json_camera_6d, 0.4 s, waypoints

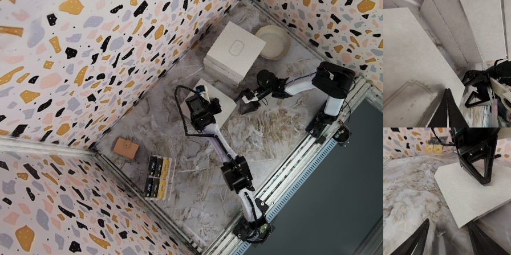R 238 -100 1168, -78 55 29, -52 -83 19, 69. L 122 -128 1142, 50 -51 70, 72 -21 -66, 0. Camera 1164, 0 -16 -99
{"right": {"position": [0.238, -0.100, 1.168], "rotation": [-0.350, 0.004, -0.937, -0.521, -0.832, 0.191], "gripper": 0.069}, "left": {"position": [0.122, -0.128, 1.142], "rotation": [-0.485, -0.834, -0.263, 0.719, -0.210, -0.662], "gripper": 0.000}}

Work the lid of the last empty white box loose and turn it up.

{"right": {"position": [0.237, -0.099, 1.164], "rotation": [-0.330, 0.007, -0.944, -0.539, -0.822, 0.182], "gripper": 0.070}, "left": {"position": [0.121, -0.125, 1.150], "rotation": [-0.487, -0.837, -0.252, 0.727, -0.228, -0.647], "gripper": 0.000}}
